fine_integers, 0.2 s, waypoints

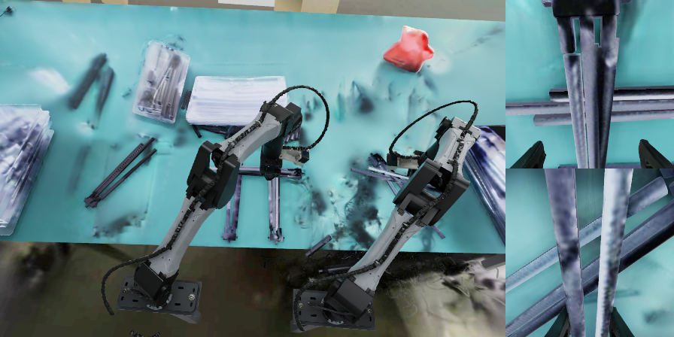R 402 -503 34, -1 6 -100, 98 -19 -2, 34. L 404 -42 44, -1 1 -100, -100 -2 1, 79. Camera -111 -3 869, 52 2 -85, 7 -100 3
40207,-50347,3400,-23808,-19697,-432,3401,40401,-4196,4403,-22367,22034,299,7905

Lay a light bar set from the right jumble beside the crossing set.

39837,-48277,9003,-23888,-19762,-484,0,40168,-1277,8578,-23149,20992,-532,8037
